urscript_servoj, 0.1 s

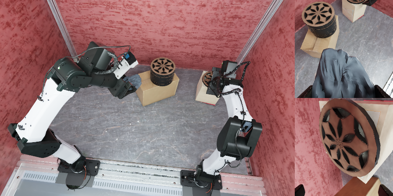R joints -6 97 84 -32 -4 90, 471 -345 209, 71 -1 -71, -70 8 -70, 95. L joints -40 85 120 -79 8 6, 245 69 398, 46 -55 -69, -76 -65 1, 74. Camera -159 -31 904, 56 3 -83, 10 -99 3
servoj([-0.1124, 1.6890, 1.4621, -0.5625, -0.0750, 1.5742]) # right
rq_move(2) # right
servoj([-0.6940, 1.4819, 2.0890, -1.3742, 0.1343, 0.1089]) # left
rq_move(60) # left

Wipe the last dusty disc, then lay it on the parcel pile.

servoj([-0.1329, 1.7543, 1.5286, -0.6814, -0.0267, 1.5806]) # right
rq_move(0) # right
rq_move(169) # left
